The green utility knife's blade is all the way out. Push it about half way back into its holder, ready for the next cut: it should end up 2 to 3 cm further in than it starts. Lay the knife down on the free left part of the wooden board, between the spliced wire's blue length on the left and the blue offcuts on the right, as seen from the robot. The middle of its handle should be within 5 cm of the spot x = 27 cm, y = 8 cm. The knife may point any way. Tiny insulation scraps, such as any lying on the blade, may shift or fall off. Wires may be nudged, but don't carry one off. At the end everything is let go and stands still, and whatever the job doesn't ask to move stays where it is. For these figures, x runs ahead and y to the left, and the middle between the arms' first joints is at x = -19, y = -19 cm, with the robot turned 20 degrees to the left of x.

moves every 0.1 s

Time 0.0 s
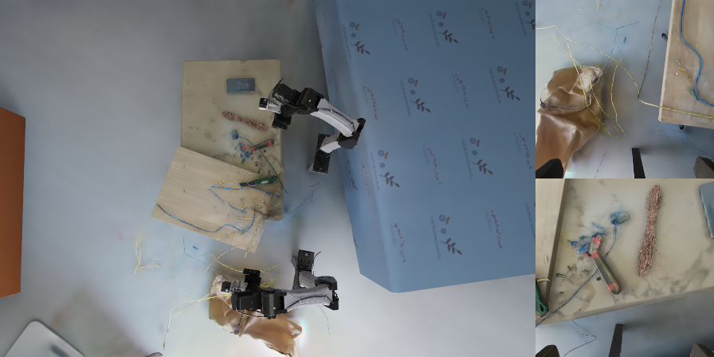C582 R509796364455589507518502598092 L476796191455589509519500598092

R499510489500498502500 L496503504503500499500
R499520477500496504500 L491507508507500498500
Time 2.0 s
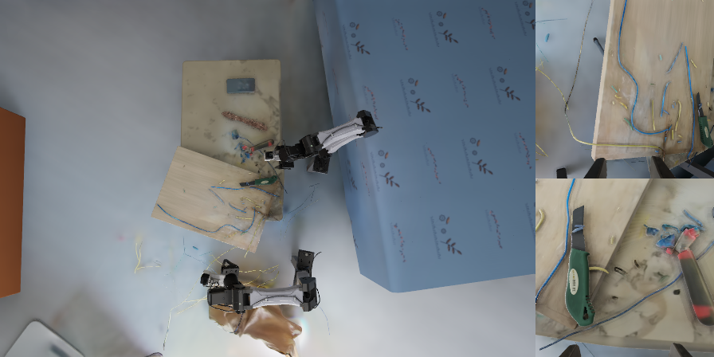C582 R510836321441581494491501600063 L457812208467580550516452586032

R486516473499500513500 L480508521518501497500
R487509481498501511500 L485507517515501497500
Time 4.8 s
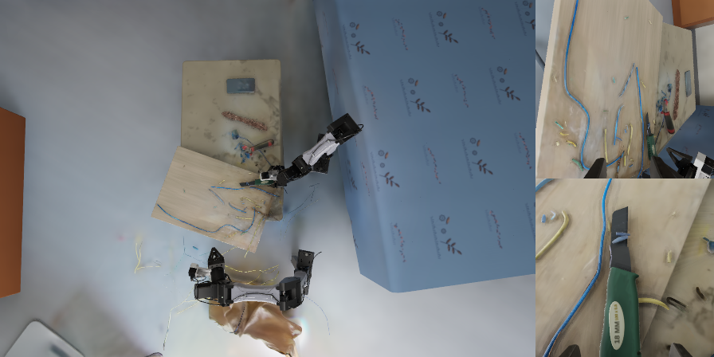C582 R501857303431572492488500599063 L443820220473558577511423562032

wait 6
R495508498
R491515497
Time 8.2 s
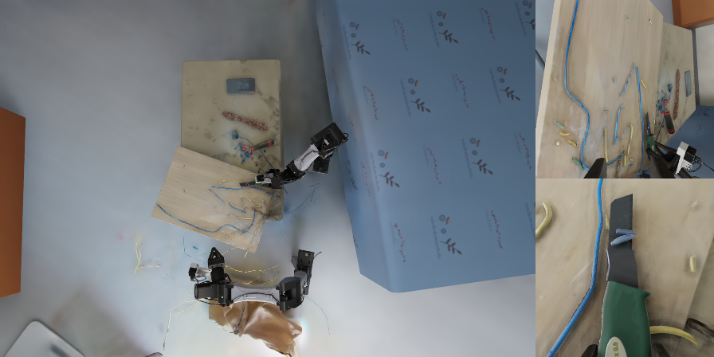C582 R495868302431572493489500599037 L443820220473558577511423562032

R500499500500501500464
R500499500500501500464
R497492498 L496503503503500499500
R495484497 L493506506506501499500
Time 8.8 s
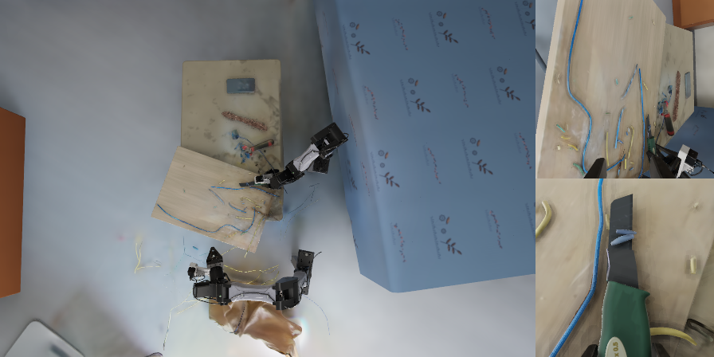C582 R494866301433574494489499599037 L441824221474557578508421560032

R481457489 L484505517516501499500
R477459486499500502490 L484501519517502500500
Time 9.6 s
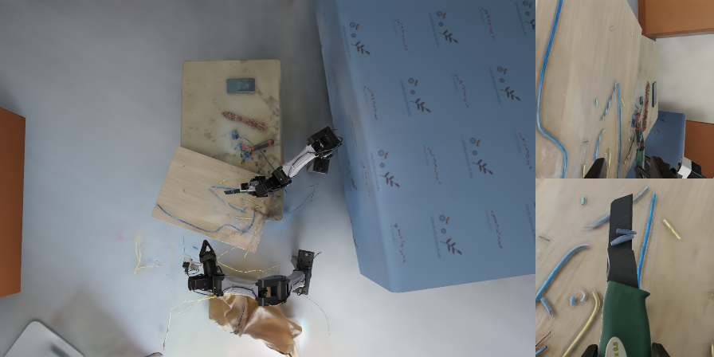C582 R476853289431572492488500599037 L430834229474536590500407538032

R463489477500495500490 L483497518519503502500
R463490476500495500490 L484496517518503502500
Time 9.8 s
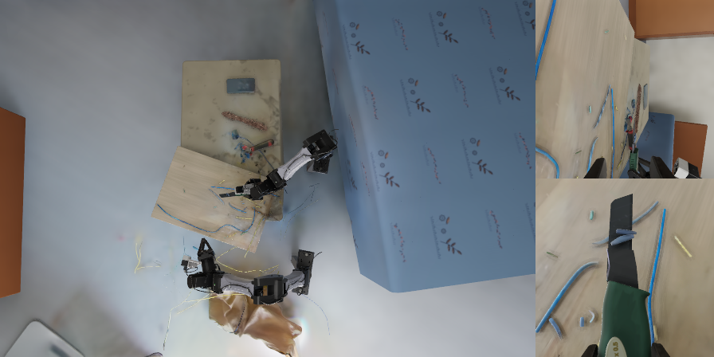C582 R471852285431572490487500599037 L428836231474530592499405531032

R463490476500495499490 L483497518518503502500
R463491476501495499490 L481496520518504502500
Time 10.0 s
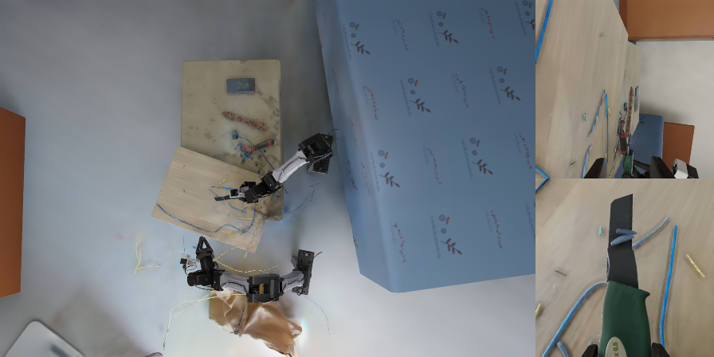C582 R465851281431572489485501599037 L425839233474523594497403523032

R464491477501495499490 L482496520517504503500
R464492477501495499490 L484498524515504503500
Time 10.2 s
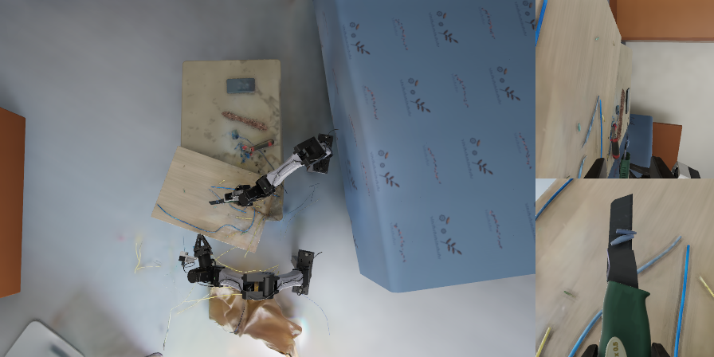C582 R460850278431571488484501599037 L422841236474518595495402518032

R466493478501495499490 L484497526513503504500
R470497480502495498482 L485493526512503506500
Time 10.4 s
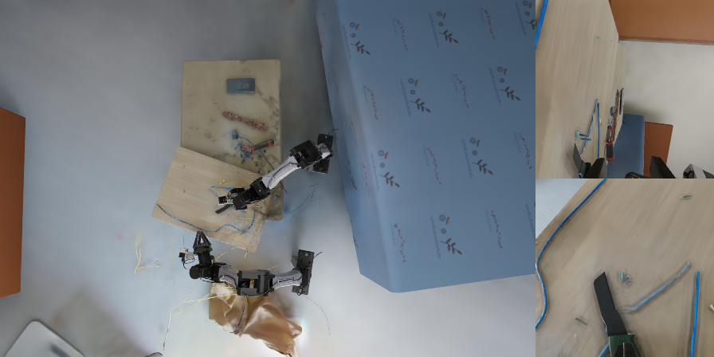C582 R451847273429569486483502598000 L420846240476512596492401511032

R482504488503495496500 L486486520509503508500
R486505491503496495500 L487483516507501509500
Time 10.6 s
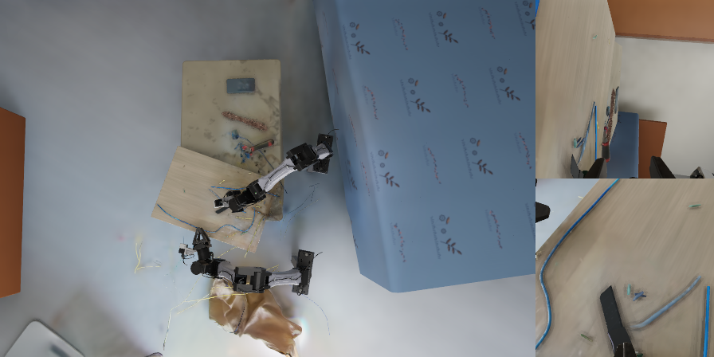C582 R448847270429569486481501598000 L419848243477509597491401507032

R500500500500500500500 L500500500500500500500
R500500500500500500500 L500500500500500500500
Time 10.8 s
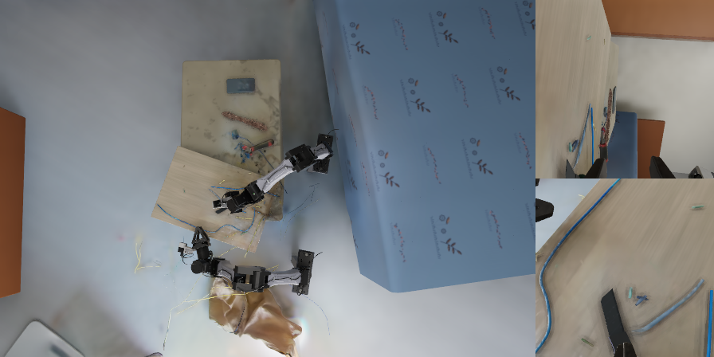C582 R447849270431571486481501598000 L419848244477508597492400506032

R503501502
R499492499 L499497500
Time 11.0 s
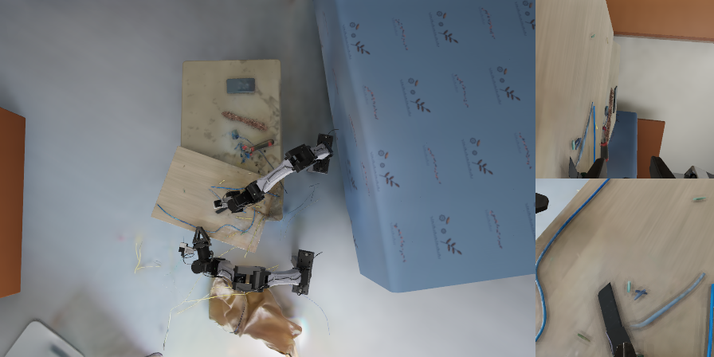C582 R448850270431571486481500598000 L419848244477508597491401506032

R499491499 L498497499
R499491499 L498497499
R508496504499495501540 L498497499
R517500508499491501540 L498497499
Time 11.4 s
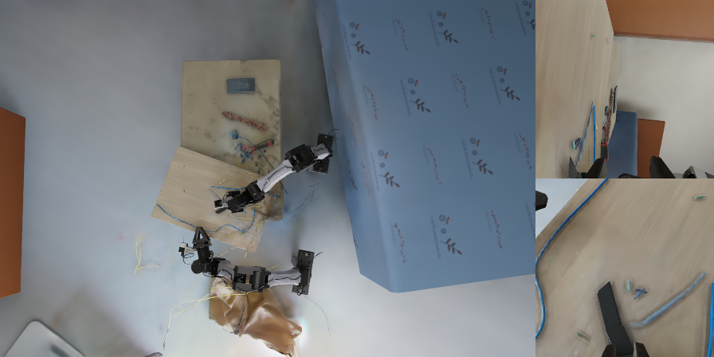C582 R450852271432572486480500598027 L419848244477508597491401506032

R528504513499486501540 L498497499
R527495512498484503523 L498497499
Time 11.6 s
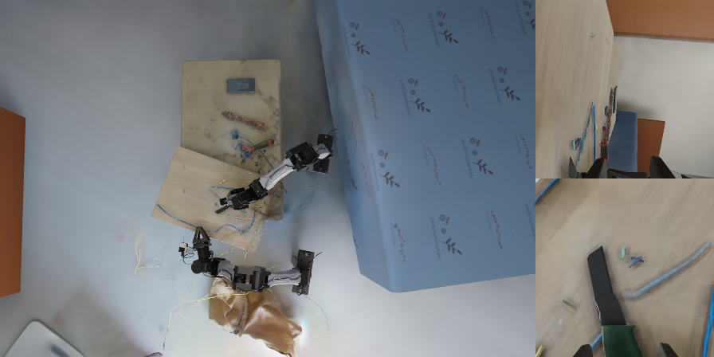C582 R456858275437576485475498597052 L419848244477508597491401506032

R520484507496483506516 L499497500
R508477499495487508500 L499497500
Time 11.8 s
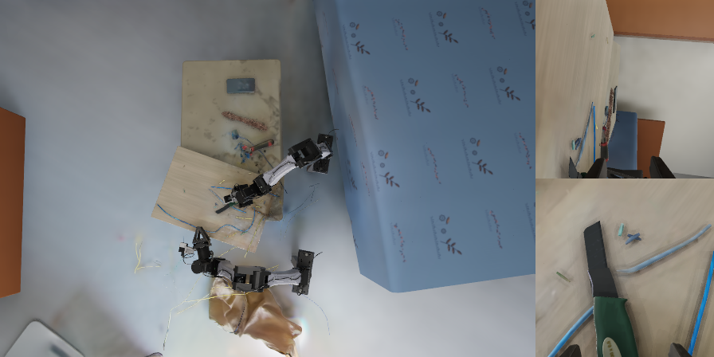C582 R460859278438576482470498595062 L419848244477508597491401506032

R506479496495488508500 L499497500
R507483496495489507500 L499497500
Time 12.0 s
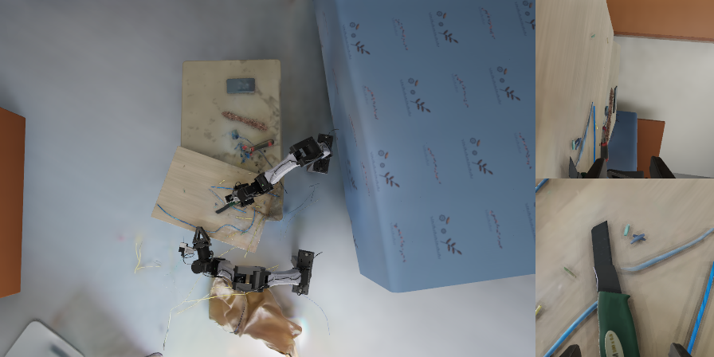C582 R461859278438575477465499594062 L419848244477508597491401506032

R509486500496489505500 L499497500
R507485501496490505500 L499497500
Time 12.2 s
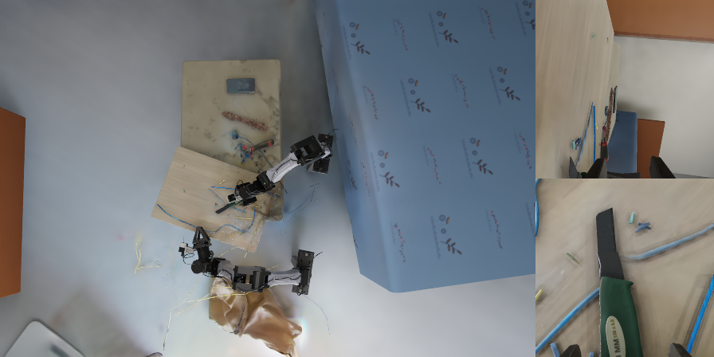C582 R464860279439575475462500593062 L419848244477508597491401506032

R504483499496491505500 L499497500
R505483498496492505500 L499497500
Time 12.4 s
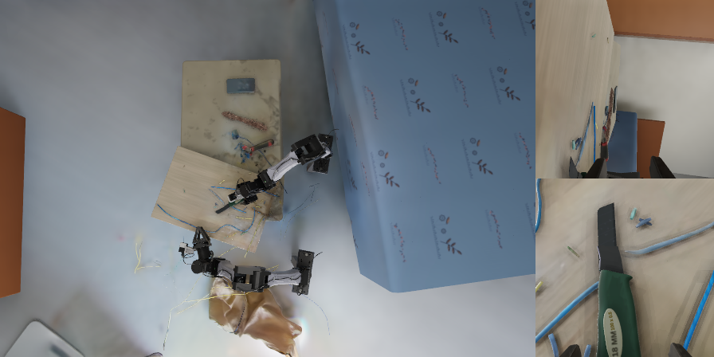C582 R465860280440575473459500591062 L419848244477508597491401506032

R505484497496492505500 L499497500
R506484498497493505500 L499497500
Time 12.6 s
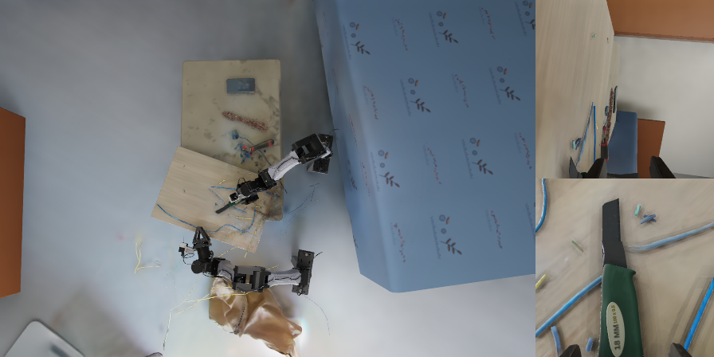C582 R466861280440575471457500590062 L419848244477508597491401506032

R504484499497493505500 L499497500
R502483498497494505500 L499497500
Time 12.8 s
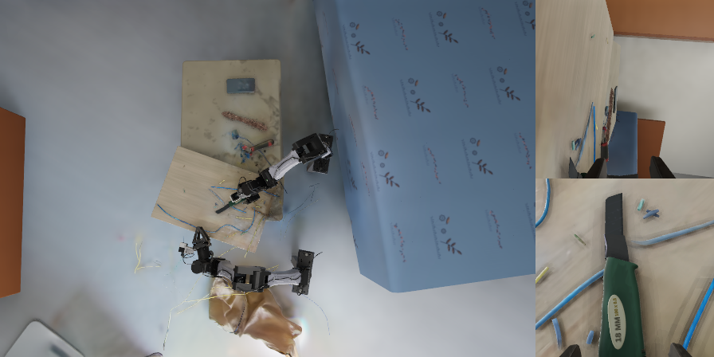C582 R467861280441575470455500589062 L419848244477508597492401506032

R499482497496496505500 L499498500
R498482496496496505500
